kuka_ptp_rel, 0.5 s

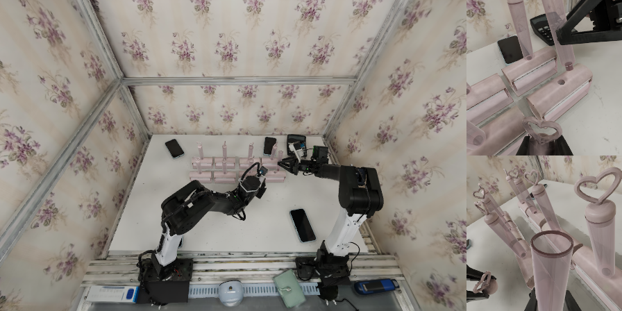R joints -7 111 61 6 -67 -19, 433 -194 130, 38 89 -27, 80 -46 -38, 20. L joints -53 116 58 35 -16 0, 359 -96 102, 76 -54 -37, -61 -78 -11, 21. Camera -133 56 875, 63 -2 -77, -2 -100 1

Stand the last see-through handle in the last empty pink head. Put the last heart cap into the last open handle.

R: PTP_REL {A1 0.09, A2 -0.10, A3 -0.36, A4 0.80, A5 0.29, A6 0.61}
R: GRIP(13.9)
L: PTP_REL {A1 0.00, A2 0.00, A3 0.00, A4 0.00, A5 0.10, A6 0.00}
L: GRIP(15.3)
